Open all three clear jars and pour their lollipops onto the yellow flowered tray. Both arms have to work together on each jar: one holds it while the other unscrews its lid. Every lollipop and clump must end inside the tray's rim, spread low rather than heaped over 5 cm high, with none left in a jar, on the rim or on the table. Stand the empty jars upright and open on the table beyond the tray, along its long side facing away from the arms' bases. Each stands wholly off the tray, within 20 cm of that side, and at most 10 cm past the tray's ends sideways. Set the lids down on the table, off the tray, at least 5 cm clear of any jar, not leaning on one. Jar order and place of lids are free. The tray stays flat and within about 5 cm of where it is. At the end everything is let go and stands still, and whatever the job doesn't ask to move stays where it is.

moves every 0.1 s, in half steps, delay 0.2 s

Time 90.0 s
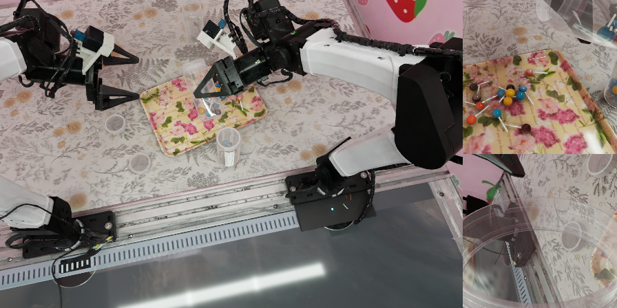C569 R480634332412539473523585547055 L447637346593535509510498401094

R498498477350552440490
R494496487352556440490
R500562533358554441490
R509632575364552444490
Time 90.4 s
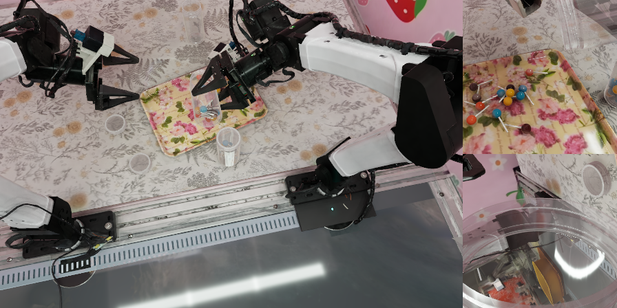C569 R481633328415541466549584477055 L447637346593535509510498401094

R506612564385540460490
R502550531413530478490
R499470508444514504490
R502456513453502514490
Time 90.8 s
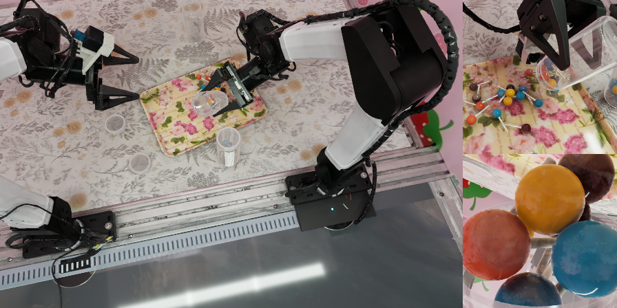C569 R483651337417542463552533421055 L447637346593535509510498401094

R510460522455498514490
R515468529454496516490
R515478507463494512490
R510482488472494509490
